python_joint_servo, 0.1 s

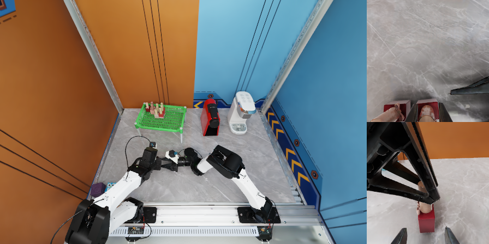R joints 51 140 68 64 -38 -4, 268 194 37, 0 99 -12, 100 -1 -3, 41. L joints -21 60 26 -16 -10 -13, 273 237 71, 65 -5 -76, -8 -100 0, 23. Camera -124 66 892, 64 0 -77, 0 -100 -1
right.servo_j([0.891, 2.448, 1.190, 1.118, -0.666, -0.067])
right.gripper.move(0.041)
left.servo_j([-0.361, 1.052, 0.455, -0.272, -0.182, -0.223])
left.gripper.move(0.023)

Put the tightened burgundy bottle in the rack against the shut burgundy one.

right.servo_j([0.894, 2.452, 1.190, 1.138, -0.659, -0.064])
right.gripper.move(0.042)
left.servo_j([-0.362, 1.057, 0.454, -0.275, -0.181, -0.222])
left.gripper.move(0.022)
